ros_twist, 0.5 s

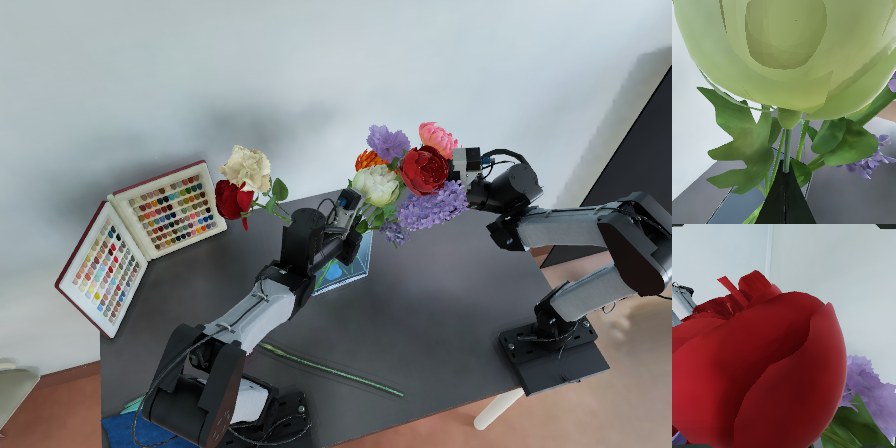R 265 -66 308, 30 92 25, 94 -33 11, 1. L 275 29 211, 56 -77 -30, -82 -57 -6, 2. Camera -248 223 1001, 55 -16 -82, -28 -96 0

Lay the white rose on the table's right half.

right_twist: {linear: {x: 0.002, y: -0.001, z: 0.001}, angular: {x: 0.00, y: 0.00, z: 0.00}}
right_gripper: {position: 0.000}
left_twist: {linear: {x: -0.007, y: -0.016, z: 0.124}, angular: {x: 0.05, y: -0.15, z: -0.02}}
left_gripper: {position: 0.001}
